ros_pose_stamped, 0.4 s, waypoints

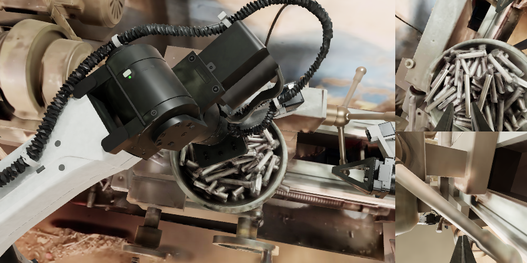R 246 -278 83, 27 90 -34, 6 -37 -93, 0. L 251 -39 268, 29 -33 -90, -93 -32 -18, 21. Camera 59 0 713, 39 2 -92, 3 -100 -1
right_pose: {position: {x: 0.2458, y: -0.2779, z: 0.0830}, orientation: {x: -0.818, y: 0.051, z: -0.129, w: 0.559}}
right_gripper: {position: 0.0000}
left_pose: {position: {x: 0.2514, y: -0.0387, z: 0.2680}, orientation: {x: 0.781, y: -0.581, z: 0.222, w: 0.049}}
left_gripper: {position: 0.0211}

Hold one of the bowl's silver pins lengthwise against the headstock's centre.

right_pose: {position: {x: 0.2456, y: -0.2779, z: 0.0829}, orientation: {x: -0.818, y: 0.052, z: -0.128, w: 0.559}}
left_pose: {position: {x: 0.2535, y: -0.0442, z: 0.2692}, orientation: {x: 0.794, y: -0.561, z: 0.228, w: 0.050}}
left_gripper: {position: 0.0217}
